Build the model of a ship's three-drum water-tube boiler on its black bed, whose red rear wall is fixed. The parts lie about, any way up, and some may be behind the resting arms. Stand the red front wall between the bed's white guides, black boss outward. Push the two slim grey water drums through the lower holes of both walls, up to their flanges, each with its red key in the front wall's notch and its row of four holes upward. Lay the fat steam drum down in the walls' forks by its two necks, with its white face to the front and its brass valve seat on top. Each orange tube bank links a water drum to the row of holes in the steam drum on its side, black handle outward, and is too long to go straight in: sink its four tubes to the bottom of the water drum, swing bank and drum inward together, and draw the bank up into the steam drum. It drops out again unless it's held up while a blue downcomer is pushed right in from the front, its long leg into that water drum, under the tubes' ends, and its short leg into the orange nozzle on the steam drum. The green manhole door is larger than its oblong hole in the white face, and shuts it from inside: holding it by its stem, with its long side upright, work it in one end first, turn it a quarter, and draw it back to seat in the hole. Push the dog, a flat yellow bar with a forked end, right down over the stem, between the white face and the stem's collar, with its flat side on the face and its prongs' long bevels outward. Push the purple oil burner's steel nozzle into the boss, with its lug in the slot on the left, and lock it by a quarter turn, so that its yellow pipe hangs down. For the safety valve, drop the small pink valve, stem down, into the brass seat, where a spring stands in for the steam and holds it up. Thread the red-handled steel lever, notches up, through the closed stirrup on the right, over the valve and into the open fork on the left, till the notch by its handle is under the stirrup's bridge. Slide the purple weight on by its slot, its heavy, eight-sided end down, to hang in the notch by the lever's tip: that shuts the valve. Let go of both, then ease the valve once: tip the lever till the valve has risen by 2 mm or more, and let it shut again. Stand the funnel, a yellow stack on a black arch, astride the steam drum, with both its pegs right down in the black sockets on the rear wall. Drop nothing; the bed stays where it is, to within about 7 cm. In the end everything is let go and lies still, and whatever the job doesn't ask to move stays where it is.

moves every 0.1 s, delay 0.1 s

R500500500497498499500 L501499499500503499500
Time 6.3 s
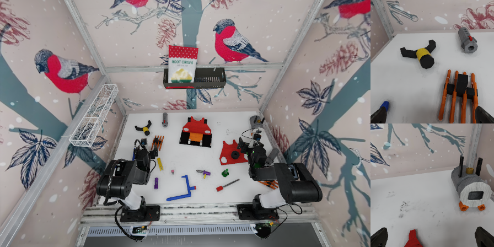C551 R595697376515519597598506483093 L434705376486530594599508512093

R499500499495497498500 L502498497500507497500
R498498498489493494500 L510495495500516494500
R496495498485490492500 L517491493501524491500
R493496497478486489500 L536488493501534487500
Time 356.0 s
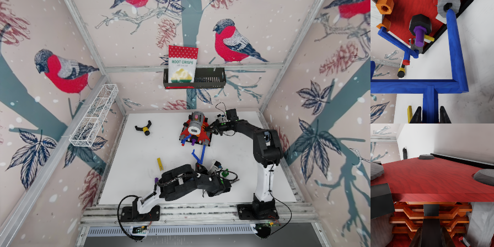C551 R532700400416549524547587487018 L514713343470530590548587487017

L501498501
R498499500
R499499500
R498499501 L501500502
R498499501 L501500504
R498499501 L501500506
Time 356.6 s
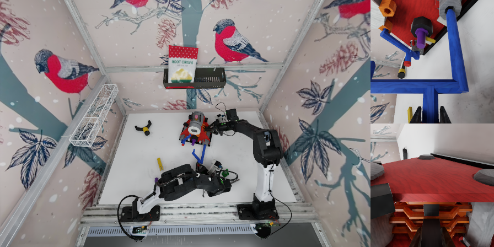C551 R532700400416549524547587487018 L514712344470530591548587487017

R498499501 L502500507
R498499501 L502500505
R498500501 L502500502
R498499501
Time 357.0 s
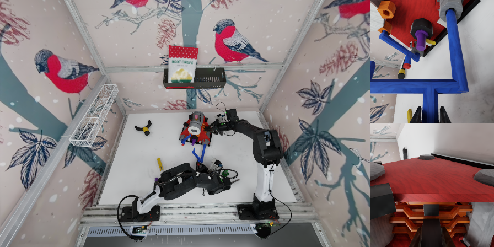C551 R532700400416549524547587487018 L515712345470530591549587488017

R498500501
R498500501
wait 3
R498500501 L501500503
R497499501 L502500506
R497499501 L501500506
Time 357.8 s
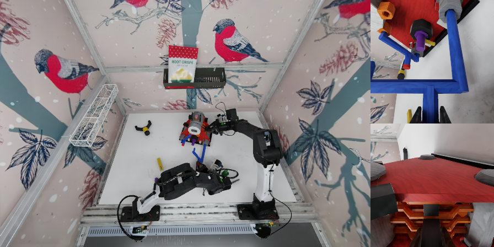C551 R532700400416549524547587487018 L515712345470530591549587487017

R498500501 L502500507
R498501501 L502500508
R498501501 L501500506
R498501501 L502500507
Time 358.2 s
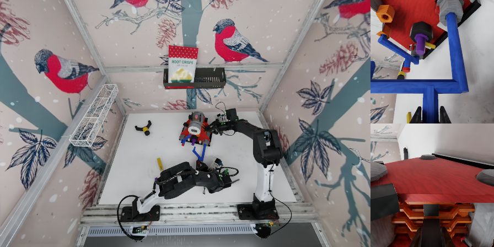C551 R532700400416549524547587488018 L516712348470530591549586488017

R498501501 L502500508
R498501501 L502500506
R498501501 L502500507
R498501501 L502500508
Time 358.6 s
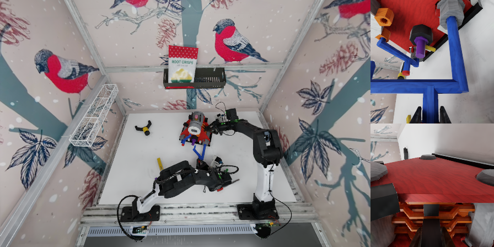C551 R532700400416549524547587488018 L516712350470530591549587488017

R498501501 L502501507
R498501501 L502501507
L502501508
L502501507
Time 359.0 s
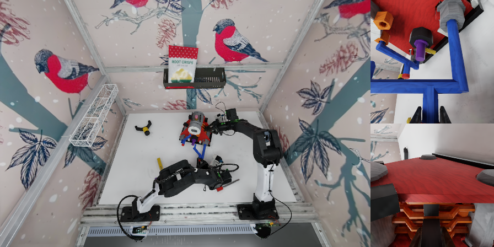C551 R532700400416549524547587488018 L517712352470529591548587488017

L502501508
L502501508
L502501506
L501501504
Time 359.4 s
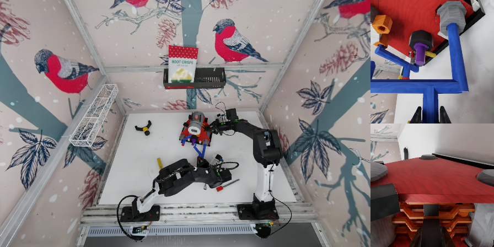C551 R532700400416549524547587488018 L517712354470529591548587488017

L501501502
L501501502
hold
R500500500 L500500500500500500490
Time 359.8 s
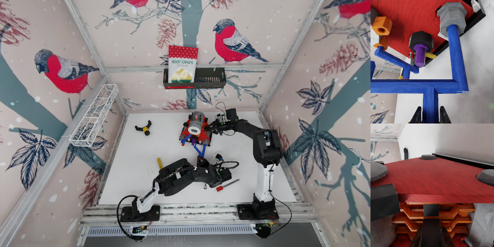C551 R532700400416549524547587488018 L517712354470529591548587488017

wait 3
L501500503
L501500506
L502500507
L502500509
L503500509
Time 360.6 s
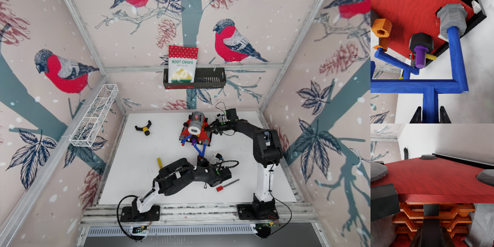C551 R532700400416549524547587488018 L518712355470529591547587487017

L503500509
L503500510
L503501511
L503501511
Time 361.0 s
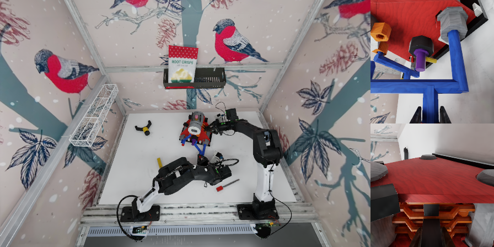C551 R532700400416549524547587488018 L518711357470529591546588487017

L503501511
L504501513
L500500500500500500490
hold
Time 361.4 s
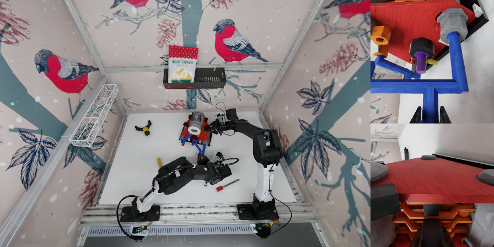C551 R532699400416548524547588488018 L518711358470529591545589487017

hold
hold
R500500499499500499514
R500499499 L501501500500499497490
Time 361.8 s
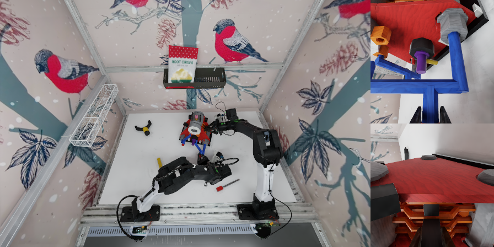C551 R532699400416548524547588489019 L518711358470528591544589487017

L501502500500499496490
R504504498495502497490 L501502499499499496490
R505506498494503497489 L501502499499499497490
R505504498494503497493 L501502500
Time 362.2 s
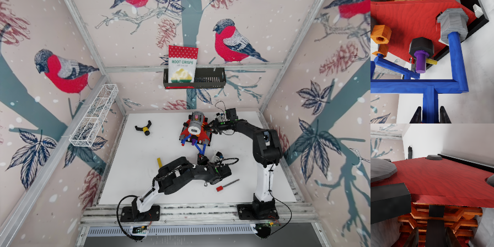C551 R531699401415546524546589493024 L518711358470529591546588487017

R503501498495503497500 L502501500
R503501498495503497500 L502501500
R504501498495503497500 L502501500
R504501498495503497500 L502501500
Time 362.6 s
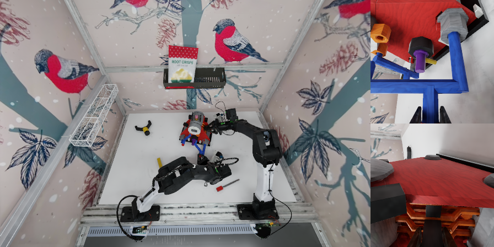C551 R531699401415546524546589493021 L518711358470529591547587487017

R503501498495503497500
R503501498495503497500 L502501500
R503501498495503497500
R503501498495503497500
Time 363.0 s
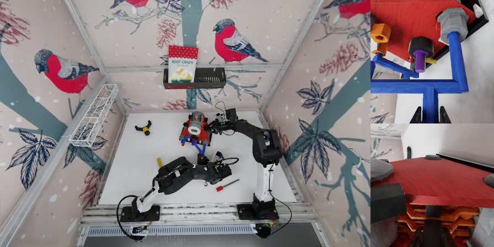C551 R531699401415546524546589493021 L518711358470530591548587487017

R503501498495503497500 L501502500
R503501498495503497500 L501502501
R503501498495503498500 L501502500
R503501498496503498500
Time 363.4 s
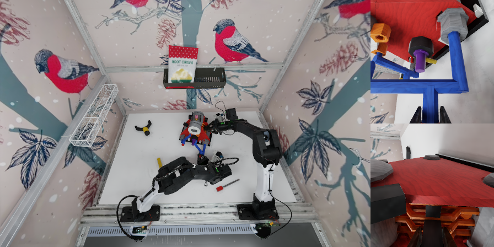C551 R531699401415547524547588491021 L518711358470530591548587487017

R503501498497502499500 L501502500
R503501498497502499500 L501501500
R503501498497502499500 L501502501
R503501498497502499500 L501502501
R503501498498501498500 L501501500
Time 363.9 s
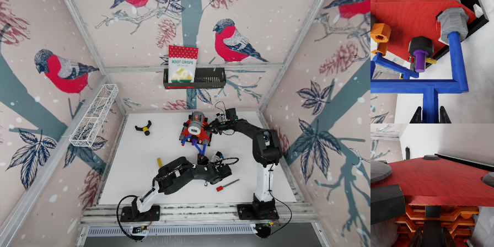C551 R531699401415548524547588490020 L518711358470530591548587487017

R503501498498501498500 L501502500
R503501498498501499500 L501501501
R503501498 L501501501
R503501498 L501501500
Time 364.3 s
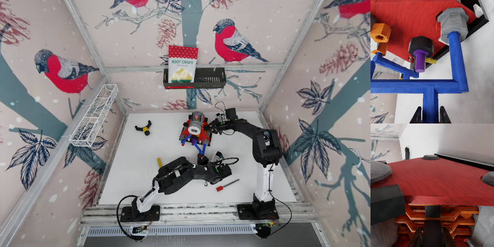C551 R531699401416548524547588489020 L518711358470530591548587487017

R503501498 L501502500
R503501498 L501501501
R503501498 L502501503
R503501498 L503502506
R503501498 L503501508
R503501498 L504502510
R503501499 L504502512
R503501499 L504502512
R503500499 L504502512
